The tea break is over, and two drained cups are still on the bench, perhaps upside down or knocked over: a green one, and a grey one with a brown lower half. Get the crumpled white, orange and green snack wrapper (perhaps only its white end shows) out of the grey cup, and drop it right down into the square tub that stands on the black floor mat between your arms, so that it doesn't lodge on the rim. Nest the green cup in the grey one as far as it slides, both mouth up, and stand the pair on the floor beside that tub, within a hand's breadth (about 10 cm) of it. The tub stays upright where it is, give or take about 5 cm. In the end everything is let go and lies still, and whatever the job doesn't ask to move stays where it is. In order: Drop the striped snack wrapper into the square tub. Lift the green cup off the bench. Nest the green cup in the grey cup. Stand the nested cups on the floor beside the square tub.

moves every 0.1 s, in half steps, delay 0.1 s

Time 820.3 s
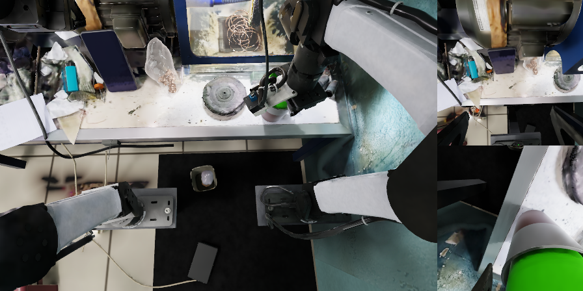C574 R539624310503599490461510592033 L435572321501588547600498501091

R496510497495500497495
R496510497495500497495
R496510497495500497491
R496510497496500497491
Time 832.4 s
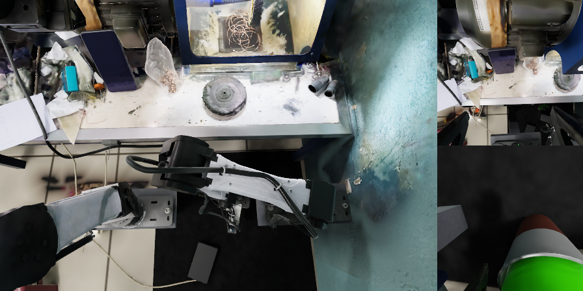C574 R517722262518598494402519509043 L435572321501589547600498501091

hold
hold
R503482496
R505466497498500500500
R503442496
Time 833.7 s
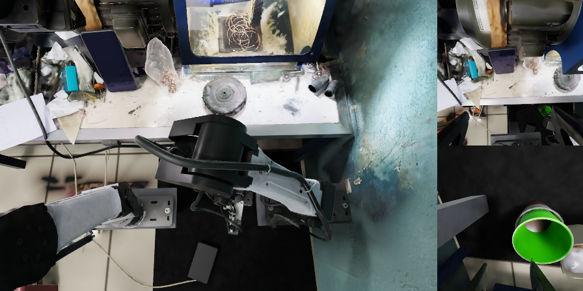C574 R517697264522597493403522508044 L435572321501589547600498501091

R476476516501500506500
R484490509
R486490507
R484490507
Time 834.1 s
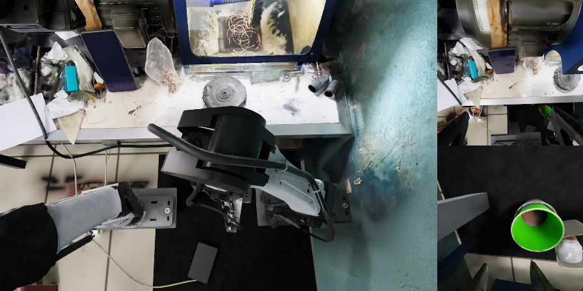C574 R516694265522597493403522508044 L435572321501589547600498501091

R484490507501502506500
R484492507501502506500
R489494504
R494498501
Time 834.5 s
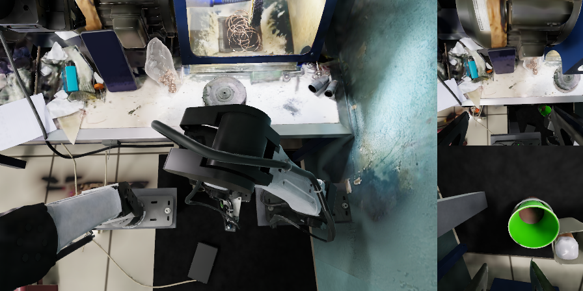C574 R514693266520598493402520508044 L435572321501589547600498501091

hold
hold
hold
hold
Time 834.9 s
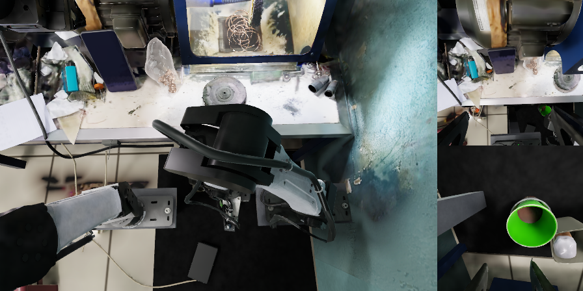C574 R514692266519598493402520508044 L435572321501589547600498501091

hold
hold
hold
hold
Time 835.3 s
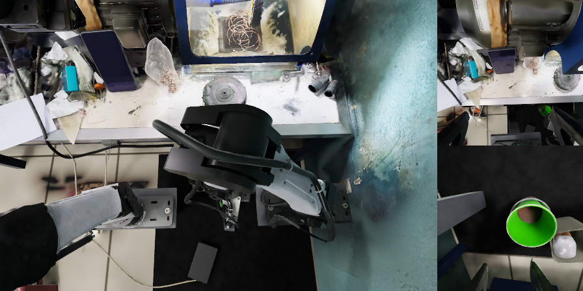C574 R514692266519598493402520508044 L435572321501589547600498501091

hold
hold
hold
hold
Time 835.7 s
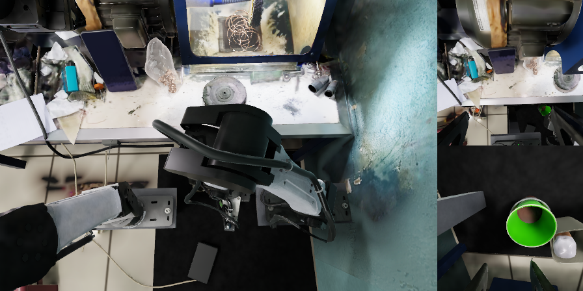C574 R514692266519598493402520508044 L435572321501589547600498501091

done
